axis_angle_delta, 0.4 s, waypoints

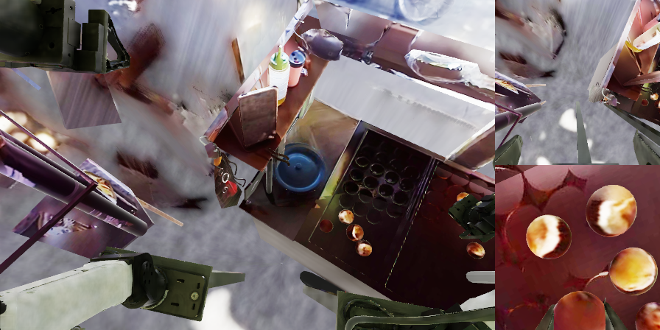R 292 -483 42, 22 -27 -94, -71 -71 3, 37. L 274 273 581, 45 -2 -90, 1 -100 3, 92. Camera 61 4 829, 36 15 -92, 17 -98 -9

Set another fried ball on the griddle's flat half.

right position: 0.4 -0.4 -2.2; rotation: 0.60 -0.74 0.30 1.6; gripper: 3.5
left position: 0.0 0.0 0.0; rotation: 0.38 -0.81 -0.45 0.1
